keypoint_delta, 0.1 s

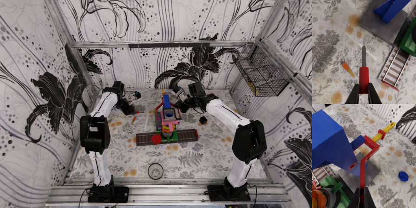R 116 697 568, -57 70 43, 64 5 77, 7. L -147 749 558, 43 89 18, 57 -12 -81, 14. Camera 897, -1 77 64, 100 1 0

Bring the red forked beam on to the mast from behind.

R498508497504490522495487510 L496504509533475486559474467
